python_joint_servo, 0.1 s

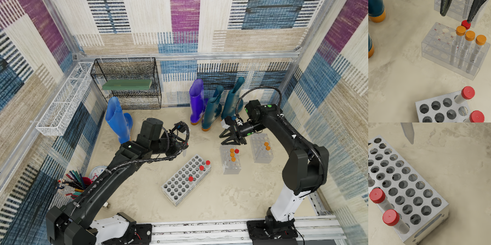R joints 7 103 93 -76 -57 -82, 325 -120 223, -8 83 -55, 100 5 -7, 35. L joints -31 71 66 -33 26 18, 277 55 270, 38 -74 -55, -89 -46 1, 20. Camera -107 58 887, 63 -1 -78, -3 -100 -1
right.servo_j([0.120, 1.796, 1.618, -1.320, -0.994, -1.431])
right.gripper.move(0.035)
left.servo_j([-0.546, 1.241, 1.158, -0.568, 0.451, 0.322])
left.gripper.move(0.020)

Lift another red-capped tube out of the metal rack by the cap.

right.servo_j([0.212, 1.807, 1.715, -1.273, -1.043, -1.325])
right.gripper.move(0.036)
left.servo_j([-0.476, 1.324, 1.259, -0.623, 0.636, 0.466])
left.gripper.move(0.016)
